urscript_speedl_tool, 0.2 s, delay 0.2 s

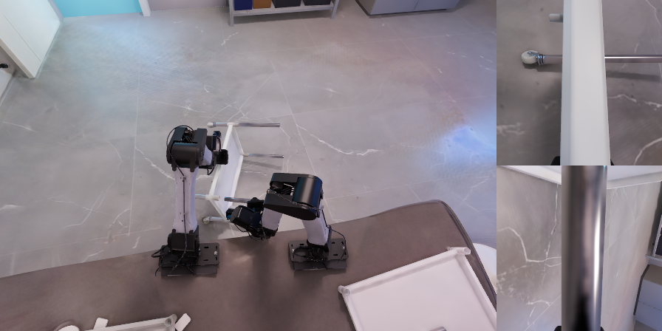R 31 931 418, -4 58 81, -5 -82 58, 19. L -115 971 678, 27 73 63, 96 -20 -18, 24. Camera 1266, 0 84 54, 100 0 0

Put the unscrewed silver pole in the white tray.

speedl(in_tool([-0.130, 0.104, 0.049, 0.37, -0.24, 0.41]), a=5) # right
rq_move(241) # right
speedl(in_tool([0.031, 0.008, -0.022, -0.01, 0.04, 0.02]), a=5) # left
rq_move(255) # left
